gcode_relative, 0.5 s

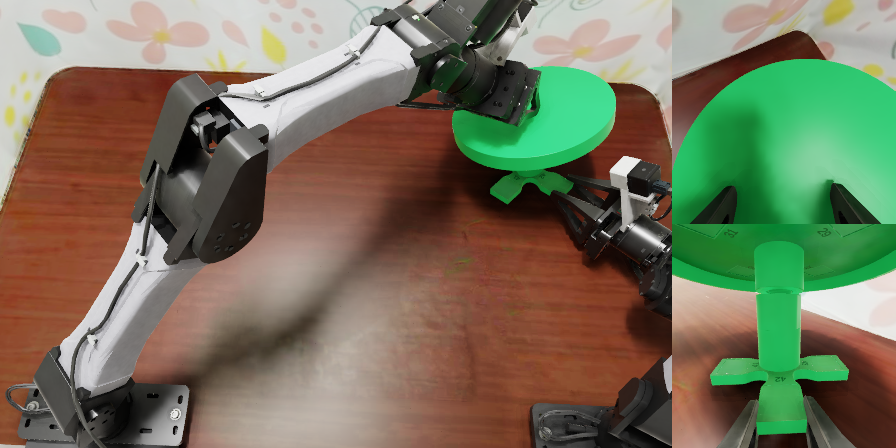R 325 -289 45, 70 70 -15, 71 -71 2, 32. L 406 -188 134, 26 -67 -69, -58 -68 45, 67. Camera -41 19 677, 43 3 -90, 5 -100 -1

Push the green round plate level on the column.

T1 G91 G1 X0.6 Y-0.7 Z0.4 A-0.1 B-0.6 C0.4 S32.3
T2 G91 G1 X-0.7 Y-0.5 Z-0.6 A-0.1 B0.0 C0.0 S66.0
